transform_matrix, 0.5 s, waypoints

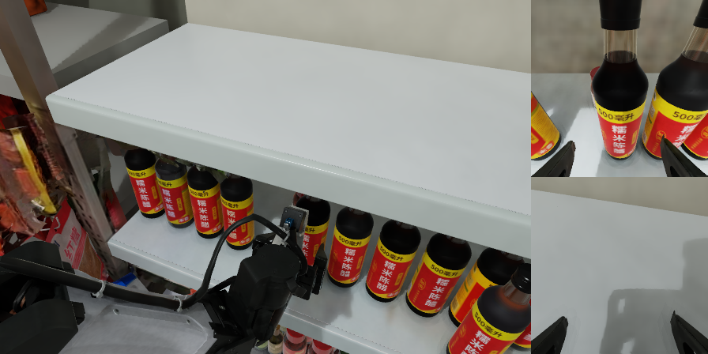R 274 -275 419, 85 -1 -52, 0 -100 2, 92. L 284 48 143, 95 -24 -23, -25 -97 -1, 75. Camera -132 39 638, 76 12 -64, 16 -99 0
right matrix: 0.522 0.001 0.853 0.274 0.014 -1.000 -0.007 -0.275 0.853 0.015 -0.522 0.419; gripper: 0.092
left matrix: 0.216 -0.245 0.945 0.284 -0.065 -0.969 -0.237 0.048 0.974 -0.010 -0.226 0.143; gripper: 0.075

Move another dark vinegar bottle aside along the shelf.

right matrix: 0.521 0.002 0.853 0.274 0.014 -1.000 -0.007 -0.275 0.853 0.016 -0.521 0.420
left matrix: 0.212 -0.249 0.945 0.351 -0.065 -0.969 -0.240 0.028 0.975 -0.010 -0.222 0.129; gripper: 0.074
